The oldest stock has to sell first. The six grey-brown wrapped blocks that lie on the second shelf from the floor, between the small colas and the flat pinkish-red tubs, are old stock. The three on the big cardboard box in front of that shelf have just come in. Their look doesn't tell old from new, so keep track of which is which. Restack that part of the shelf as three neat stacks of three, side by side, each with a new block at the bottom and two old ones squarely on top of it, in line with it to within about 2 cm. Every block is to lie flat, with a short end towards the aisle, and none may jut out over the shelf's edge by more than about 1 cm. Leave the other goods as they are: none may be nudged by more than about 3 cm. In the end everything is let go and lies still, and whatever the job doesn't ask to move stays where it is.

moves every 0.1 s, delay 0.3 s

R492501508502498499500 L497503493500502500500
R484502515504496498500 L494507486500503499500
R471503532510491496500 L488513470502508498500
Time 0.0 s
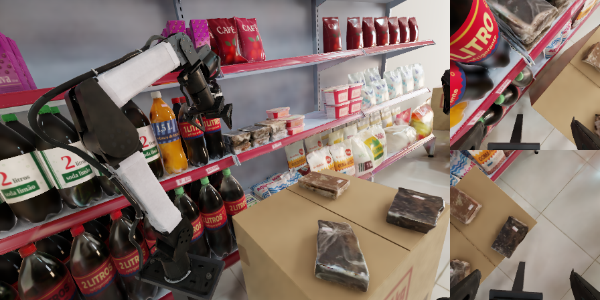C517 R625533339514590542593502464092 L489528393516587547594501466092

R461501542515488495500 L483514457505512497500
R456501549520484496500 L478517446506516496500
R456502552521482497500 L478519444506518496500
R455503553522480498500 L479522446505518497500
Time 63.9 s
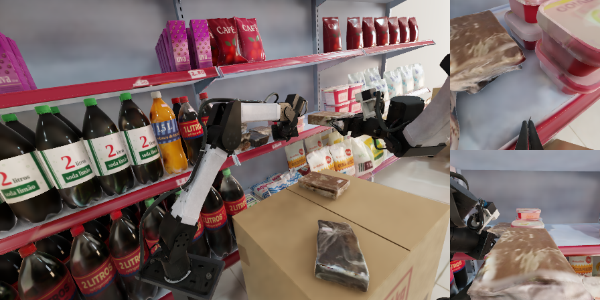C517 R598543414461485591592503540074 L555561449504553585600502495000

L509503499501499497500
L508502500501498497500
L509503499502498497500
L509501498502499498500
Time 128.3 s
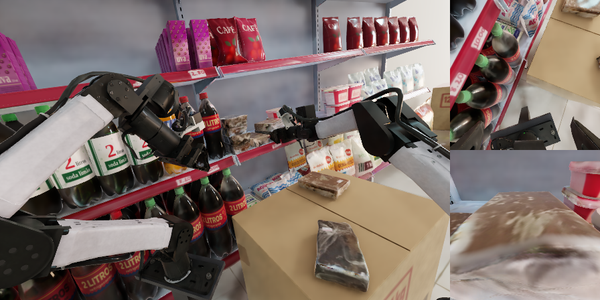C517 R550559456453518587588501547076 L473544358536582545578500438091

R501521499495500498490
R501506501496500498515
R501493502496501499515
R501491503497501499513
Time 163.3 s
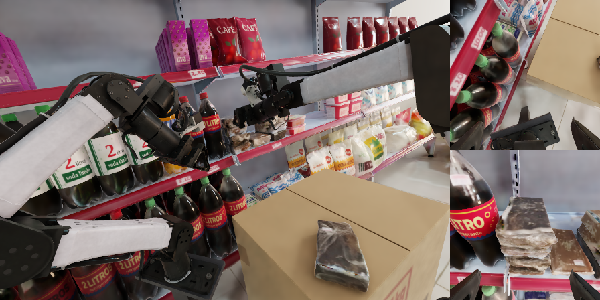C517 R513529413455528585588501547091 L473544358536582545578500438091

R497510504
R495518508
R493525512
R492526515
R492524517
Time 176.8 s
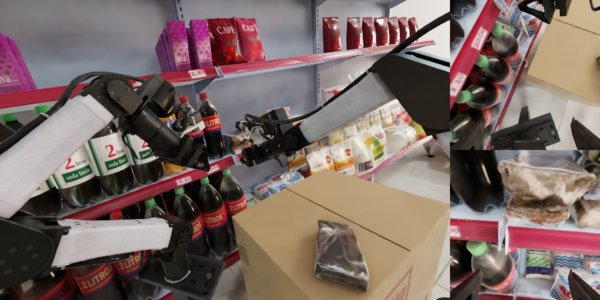C517 R514563408454541579586498551088 L473544358536582545578500438091

R504448510510505509500
R504449510510505508500
R504456507508504507500
R505466504506503505500
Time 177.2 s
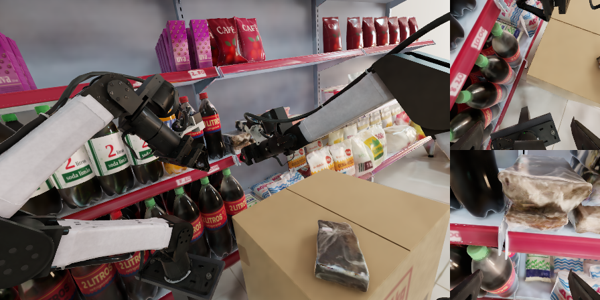C517 R513561409454539580586499551088 L473544358536582545578500438091

R505475501504502504500
R504479499504501503500
R502484499503500502500
R500491498
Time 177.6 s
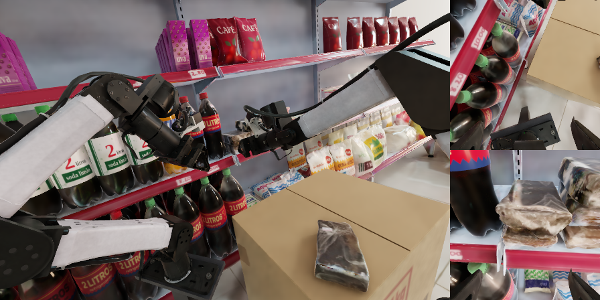C517 R513554412455533583588500548088 L473544358536582545578500438091

hold
R499503500
R499504500
R499504500
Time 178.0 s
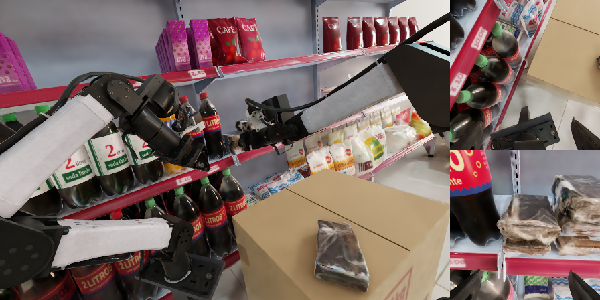C517 R514548412455528584588501547088 L473544358536582545578500438091

R499504500
R499503500
R499503500
R499503500
R499503500
R499503500
R500503500
R500503500
R500503500
R500503500
R499505502
R498508505
R495515511
R492523517
R490530521
R490532522
R489524522
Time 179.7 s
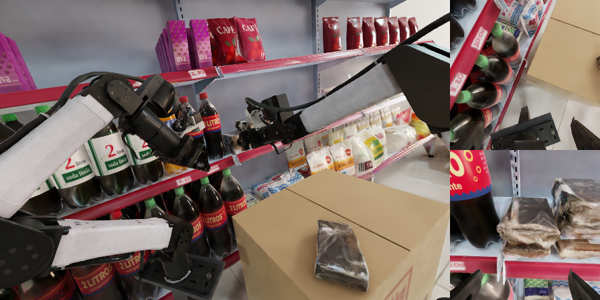C517 R513548414455527585588501547088 L473544358536582545578500438091

R488518522
R487515521
R488518521
R488522519
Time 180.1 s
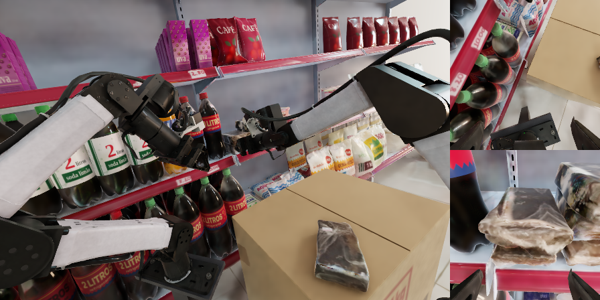C517 R510555421455528585589501546088 L473544358536582545578500438091

R489525518
R491524514498499498500
R493522511
R496518506
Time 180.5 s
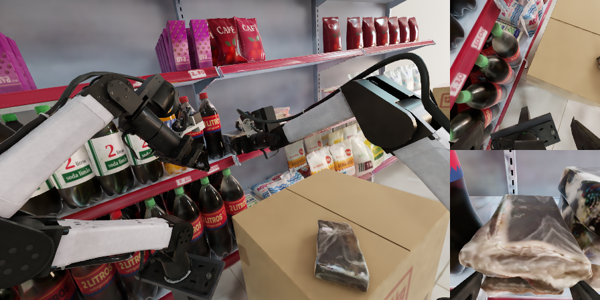C517 R507556427455527585589501546088 L473544358536582545578500438091

R497516504
R498516502
R498516502
R498517502497499498500
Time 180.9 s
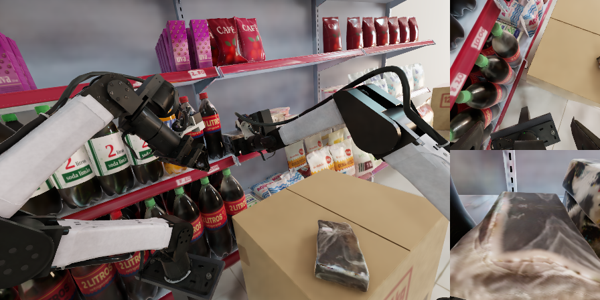C517 R505558430455527585589501546088 L473544358536582545578500438091

R498517502498499498500
R498515501
R499510500
R499504500
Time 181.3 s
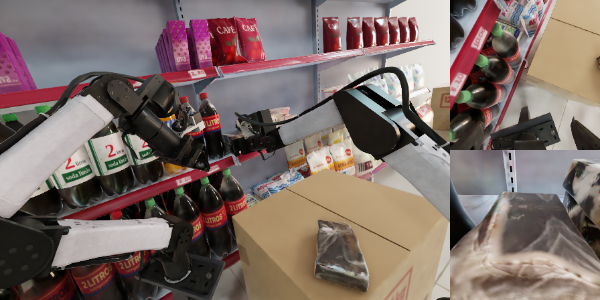C517 R505558430455527585589501546088 L473544358536582545578500438091

hold
hold
hold
R500502499
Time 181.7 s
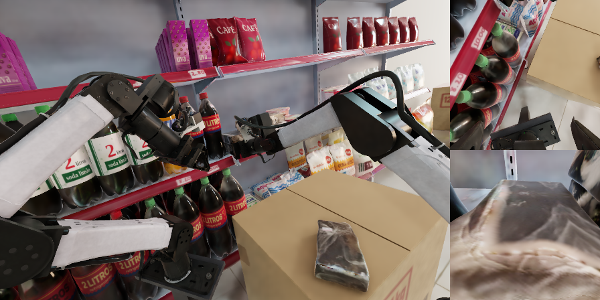C517 R505561430455529584588500547088 L473544358536582545578500438092

R500503499
R500503499
R501503499
R501503499
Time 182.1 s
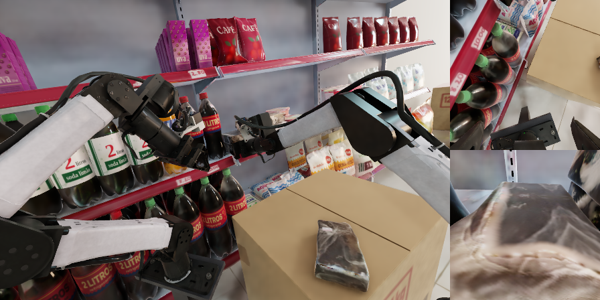C517 R505561431455528585588500547088 L473544358536582545578500438092

R500503499499500500460
R501503499499500500460
R500503499499500500460
R500503499499500500460
R500503499499500500460
R500503499
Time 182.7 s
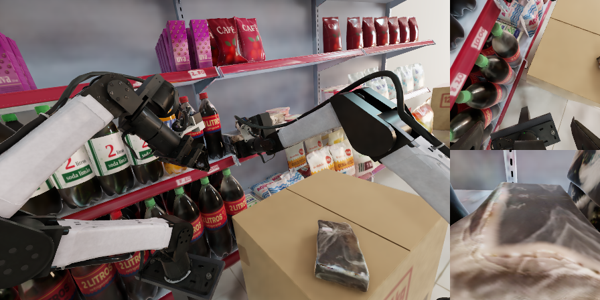C517 R505561431455528585588500547070 L473544358536582545578500438092

R500503499
R500500499
R500497499
R500490499
R500483499
R501475496
R502468493
R504462486
R506456480
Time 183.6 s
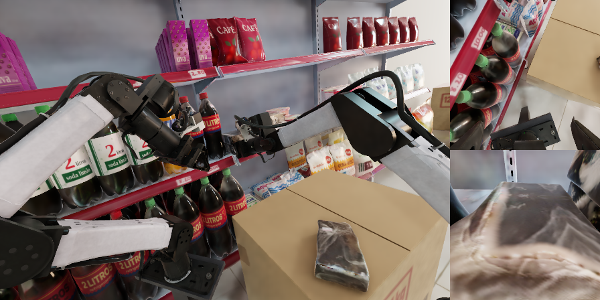C517 R505561431455530584588500547070 L473544358536582545578500438092

R507455479503500503490
R507453482504501504490
R504453488505501505490
R502453492506501505490
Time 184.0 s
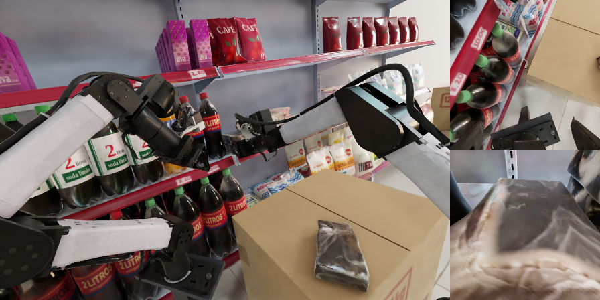C517 R507561427456534583588499547070 L473544358536582545578500438092

R501453494506501506490
R501452494506501506490
R501452494506501506490
R500452494506501506490
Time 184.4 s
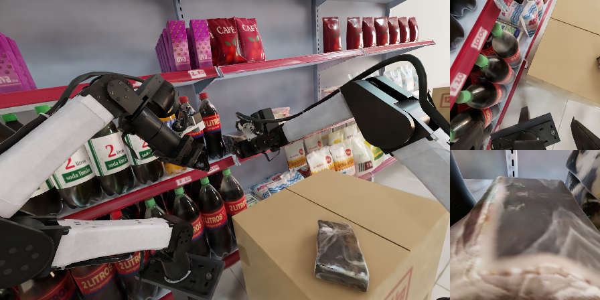C517 R508561425456536582588499547070 L473544358536582545578500438092

R501454495507501506490
R501455497508501506490
R500457498508500505490
R499458500508500504490
R498459500509500504490
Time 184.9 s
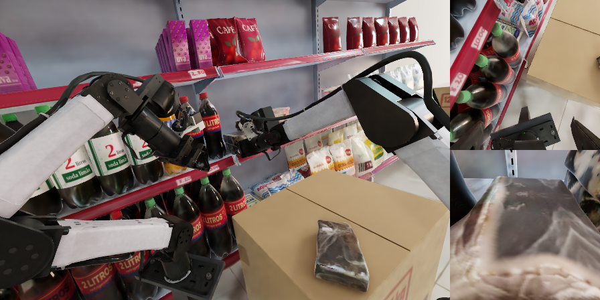C517 R509561424457538582588500547070 L473544358536582545578500438092

R498461501509500504490
R498465501508500503490
R498472501507500502490
R498480502505500501490
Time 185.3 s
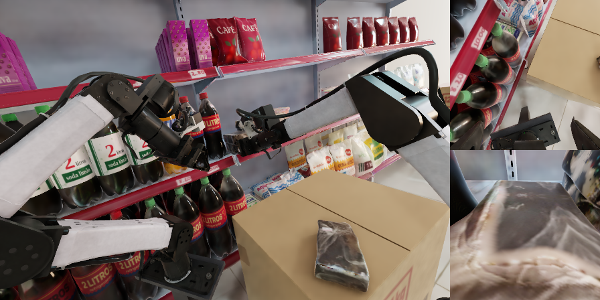C517 R509558423456537582589501547070 L473544358536582545578500438092

R498487503503500501490
R498493503
R499496502
hold
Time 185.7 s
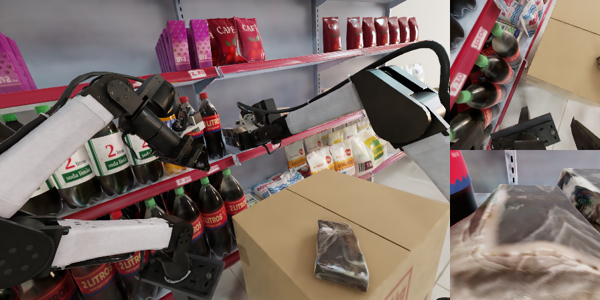C517 R509552423455532584588501547070 L473544358536582545578500438092

R499504501
R499504501
R499504501
R499505501
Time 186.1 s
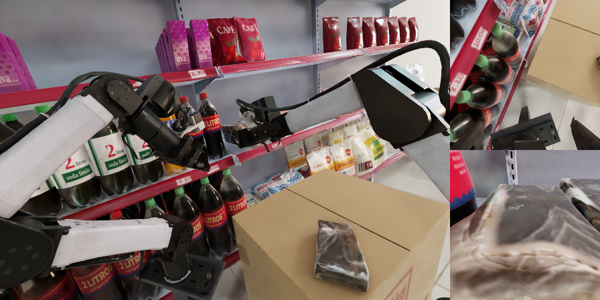C517 R509549424455530584589501547070 L473544358536582545578500438092

R500506501
R500507501
R500507501
R500506501
R500506501
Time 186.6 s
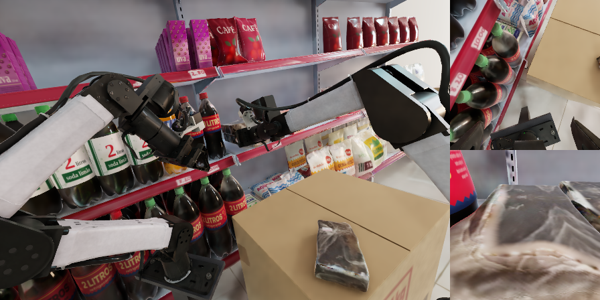C517 R508549424455530584589501547070 L473544358536582545578500438092

R500506501
R499503495
R499501490
R503496479
R508491468
R517486458
R522479454
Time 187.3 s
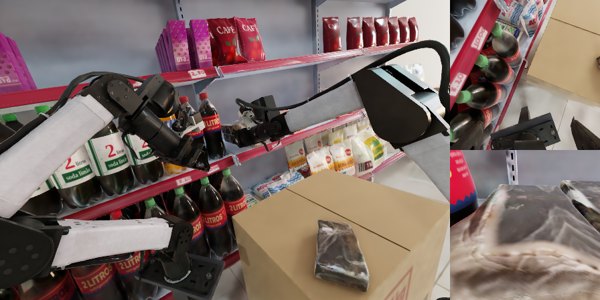C517 R508549423455530584589501546070 L473544358536582545578500438092

R528478450503501502490
R531484448503501502490
R540495455 L503501499
R547507464498502499490 L506502498499499500500
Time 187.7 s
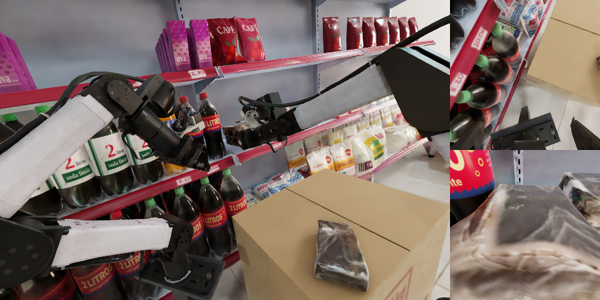C517 R512547412455532583588500548070 L473544358536582545578500438092

R553515482497504499490 L512505500497496501500
R561520497496506498490 L515508505495492502500
R567520510497508499490 L528515508492487505500
R568520514497507499490 L538519508491485507500
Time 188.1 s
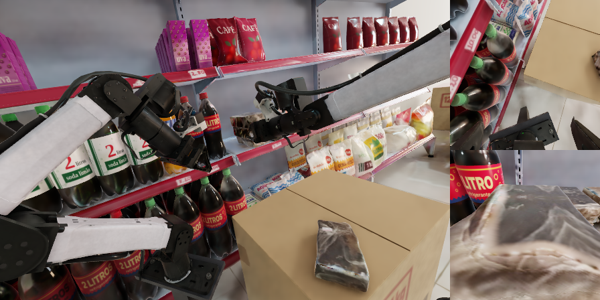C517 R522539398454527585588500547070 L475544356538582543575499434092

R564517513497506499490 L552526503492481509500
R558515511497504499490 L559529499495478509500
R555514509497503500490 L563530490501477508500
R555514509497503500490 L563528484506477505500
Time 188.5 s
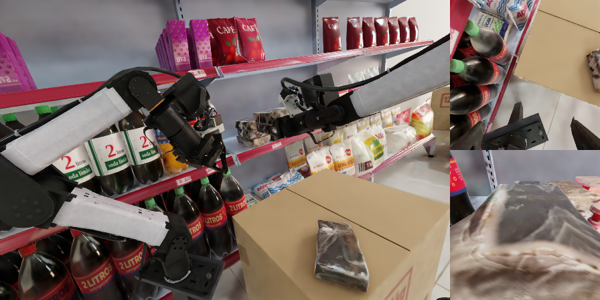C517 R547540404466528590594500535070 L489550356530589535578499437092

R555514511497503500490 L561522473512479500500
R555514513497503500490 L559517466517481495500
R548514513497502500490 L554516456520485489500
R541514515497501501490 L551516450521487485500
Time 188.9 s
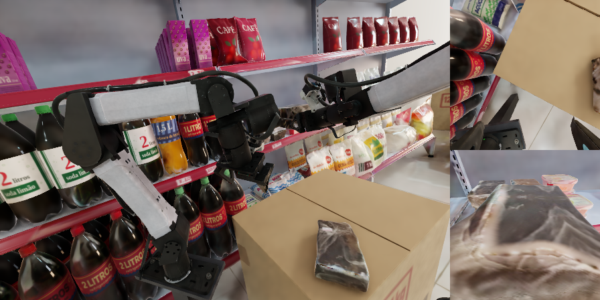C517 R564540409473528592596500528070 L508563350510593536583511446092

R527515514497499501490 L545514446521491481500
R518518512496497501490 L543512444520493478500
R509521509496496501490 L537510448517496477500
R504521507496496501490 L534507452515498476500
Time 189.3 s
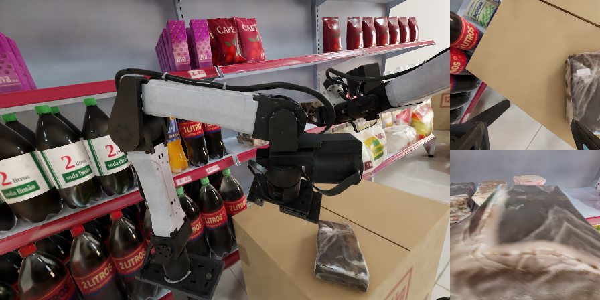C517 R582539413481527594598500520070 L524572332509585552587519454092

R502520506496496501490 L526503464511498479500
R501518505496497501490 L521500473509499482500
R502517505496497501490 L515497485507499486500
R502518505496498501490 L511495491505500490500
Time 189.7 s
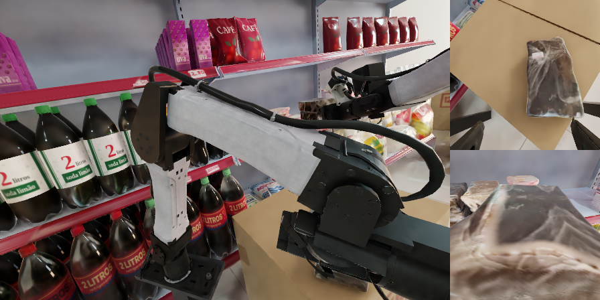C517 R585539414481527594598500520070 L535578314522574564589511457092

R502518505496498501490 L508495495504500493500
R502518504496498501490 L507495496503501495500
R501512502497499501490 L506496496503501496500
R500505500 L505497496503501497500
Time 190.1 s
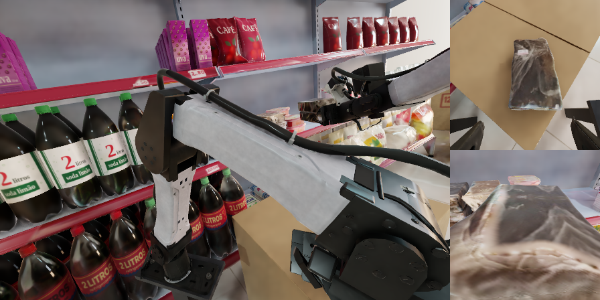C517 R585541415480528594598500521070 L538579309529568568591503458092

L505497496503501497500
R499498499 L504497497503502497500
R499498499 L503498498503501498500
L502498499
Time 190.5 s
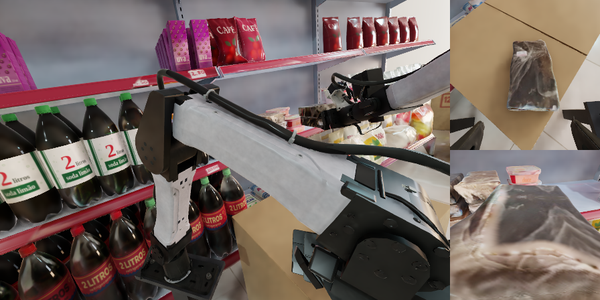C517 R586544415479531593598502522070 L538579308529567568591502459092

hold
hold
hold
hold
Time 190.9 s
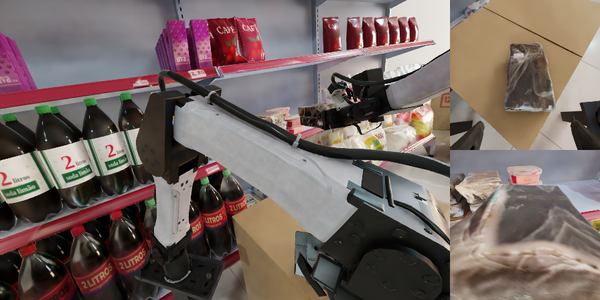C517 R586544415478531593597502522070 L539578308531565569591501458092

L498503503
L497506506500501500500
L496513510500502500500
L493518514501503502500
L494517517501503503500
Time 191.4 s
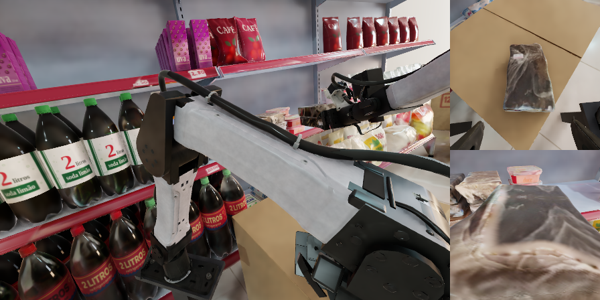C517 R586544415478531593597502522070 L540578307532565569591500458092

L497513517501503503500
L500510518
L501508520
L501508520
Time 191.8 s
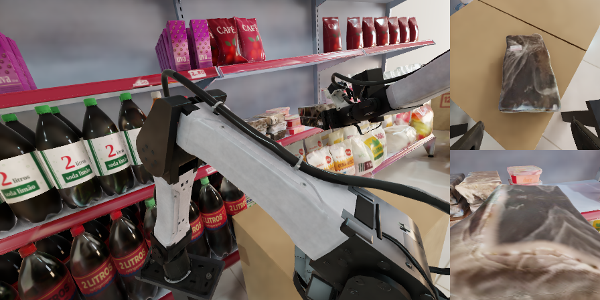C517 R586544415478531593597502522070 L539586308534565568590500455092

L500509520
L499510520
L499510521502501503500
L499510520502501503500
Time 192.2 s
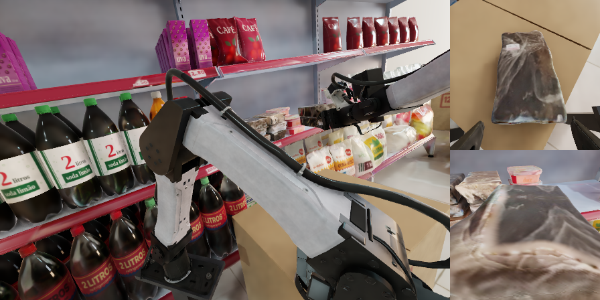C517 R586544415478531593597502522070 L541590311535565568589499455092

L499509518502500503500
L499507516502500503500
L500507514502500503500
L499508513502500504500
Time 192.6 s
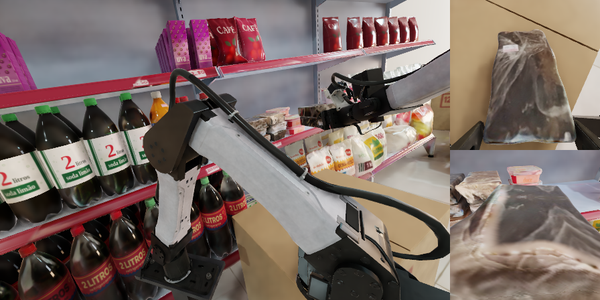C517 R586544415478531593597502522070 L543593315536565567589498455092

L499508511502500504500
L498508510502500504500
L498507509502500504500
L498506509502500503500
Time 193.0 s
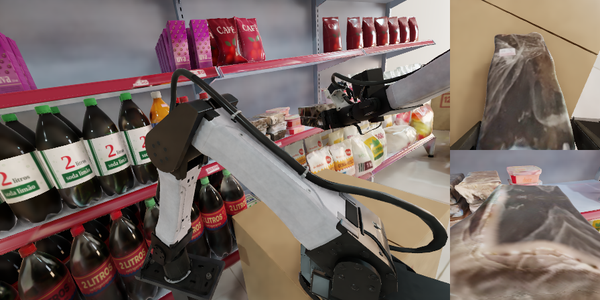C517 R586544415479531593598502522070 L545594316536565567589498455092

L498505509501500503500
L498504509
L498504509501500503500
L496504508501500503500
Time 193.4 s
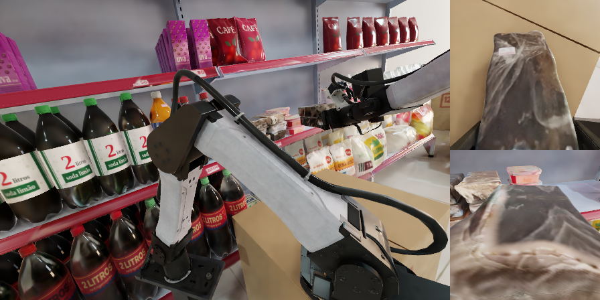C517 R586544415479531593598502522070 L545594316536565567589499454092

L496504505
L497503502
L499501501
hold
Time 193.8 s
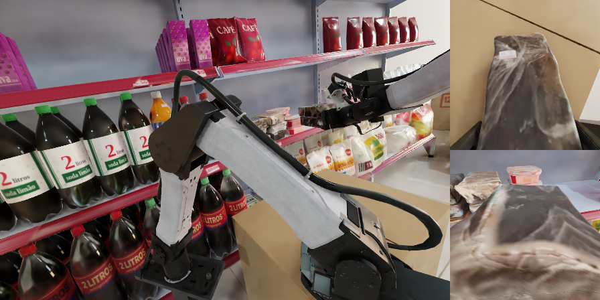C517 R586544415479531593598502522070 L545595317534565568589501454092

hold
hold
hold
hold
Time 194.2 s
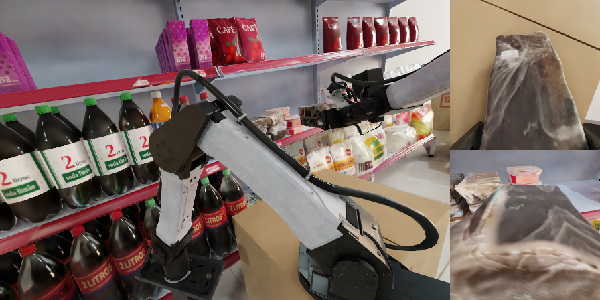C517 R586544415479531593598502522070 L544596318534565568589502454092

hold
hold
L500499499500500499460
L499500499500500500460
L499500499500500500460
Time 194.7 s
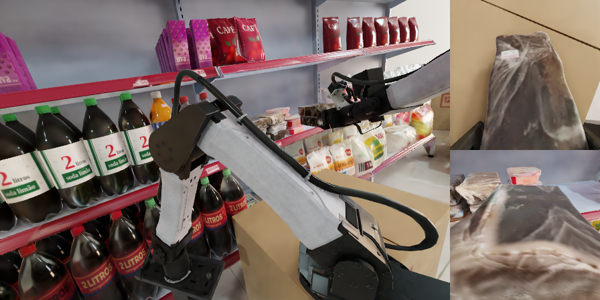C517 R586544415479530593598502522070 L544596318534565568589502454092

L499500499500500500460
L500499499500500500460
L501494498
L503489498
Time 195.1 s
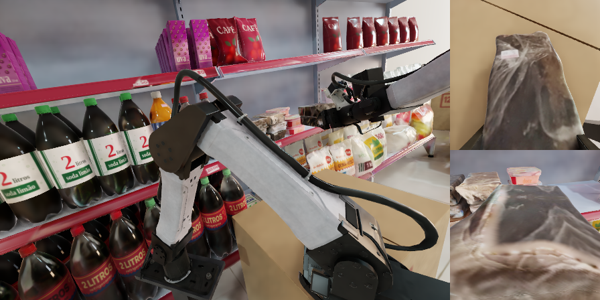C517 R586544415479530593598502522070 L544596318534565568589502454075

L505473497
L507458496
L507445504498497495490
L509433514498495490490
L504429537500489487490
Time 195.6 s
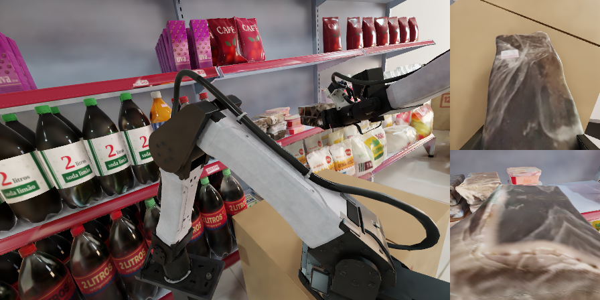C517 R586544415479530593598502522070 L542595318530566569589507454075

L499432554502484486490
L493439566504481487490
L490444569505480488490
L487447571506480489490
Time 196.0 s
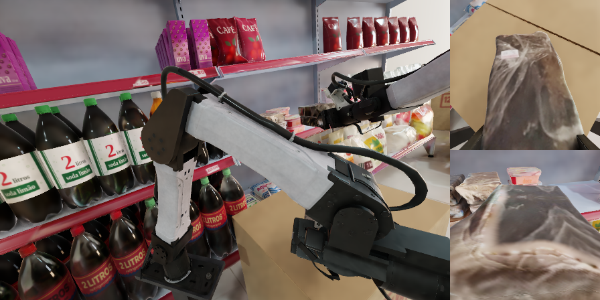C517 R586544415479530593598502522070 L539584325521570569592511461075

L485449572507480490490
L485449573507481491490
L485447574508482493490
L487444572508483493490
